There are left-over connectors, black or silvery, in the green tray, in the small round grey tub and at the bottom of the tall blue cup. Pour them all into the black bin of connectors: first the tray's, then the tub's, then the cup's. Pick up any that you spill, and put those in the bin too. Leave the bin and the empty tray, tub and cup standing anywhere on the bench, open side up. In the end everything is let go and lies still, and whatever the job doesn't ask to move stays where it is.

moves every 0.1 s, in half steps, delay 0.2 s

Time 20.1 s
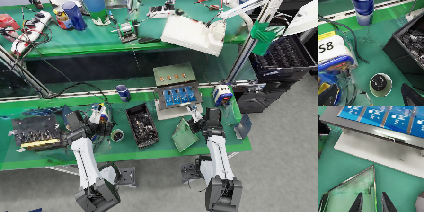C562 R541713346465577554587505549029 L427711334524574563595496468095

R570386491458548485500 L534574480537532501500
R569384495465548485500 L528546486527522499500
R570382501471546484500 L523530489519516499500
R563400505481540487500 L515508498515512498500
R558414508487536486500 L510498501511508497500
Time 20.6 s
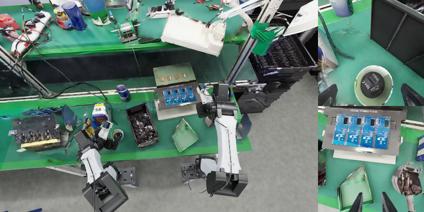C562 R550686350482587545596506527029 L433730327535564568589499455095

R546442505492528490500 L508494500509506496500
R537456509496522491500 L510496501507504496500
R530476505500516494500 L511498499505504495500
R526484504500514494500 L511498497503504495500
R524488504501512494500 L509498496503504495500
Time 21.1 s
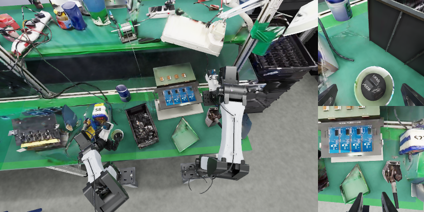C562 R555674353490590543599504516029 L433729328535562570588502453095

R523488508504510493500 L507498498
R522486510506510493500 L507500498
R522486512506510493500 L505502497
R518486511505508495500
R512490509503504497500
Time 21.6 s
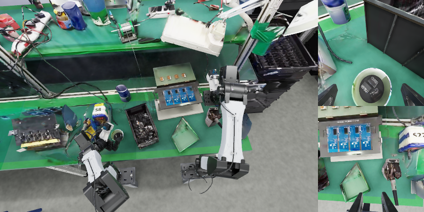C562 R556673352492590542599503513029 L434729328538560571587502452095

R507496506
R503500505
hold
hold
hold
